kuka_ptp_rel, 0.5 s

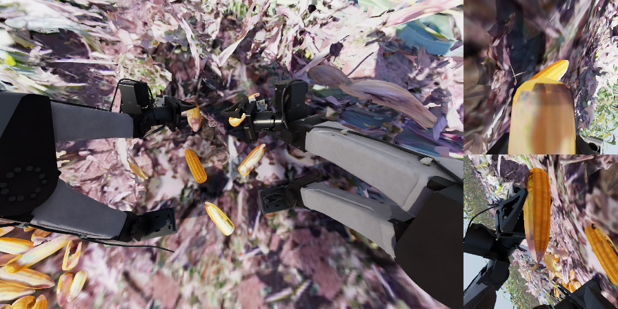R joints 9 71 27 1 -49 71, 260 -75 288, 35 82 -45, -45 -27 -85, 75. L joints -13 110 45 20 46 -73, 361 44 210, 30 -81 -51, 47 -33 81, 48. Camera 48 -14 715, 24 -11 -96, -18 -98 7

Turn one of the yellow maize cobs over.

R: PTP_REL {A1 -1.07, A2 3.63, A3 -2.08, A4 13.45, A5 -1.75, A6 10.76}
R: GRIP(76.0)
L: PTP_REL {A1 -2.61, A2 -0.28, A3 -4.56, A4 14.38, A5 -1.43, A6 -13.55}
L: GRIP(33.5)
